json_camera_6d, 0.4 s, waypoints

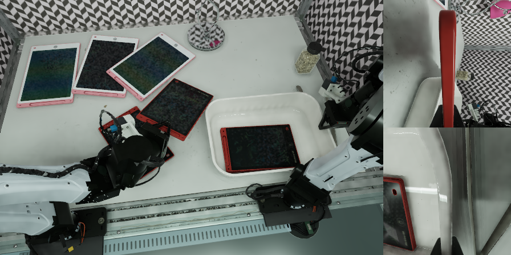R 391 -4 728, -23 46 86, 97 2 25, 7. L -64 -7 653, 41 -59 69, 21 -67 -71, 5. Camera 704, 0 -46 -89
{"right": {"position": [0.391, -0.004, 0.728], "rotation": [-0.097, -0.890, 0.446, 0.968, 0.020, 0.250], "gripper": 0.007}, "left": {"position": [-0.064, -0.007, 0.653], "rotation": [-0.885, -0.440, 0.153, 0.213, -0.674, -0.707], "gripper": 0.005}}

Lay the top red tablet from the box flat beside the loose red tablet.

{"right": {"position": [0.411, 0.003, 0.726], "rotation": [-0.138, -0.861, 0.489, 0.981, -0.051, 0.186], "gripper": 0.000}, "left": {"position": [-0.070, 0.021, 0.696], "rotation": [-0.888, -0.445, 0.120, 0.254, -0.689, -0.678], "gripper": 0.000}}
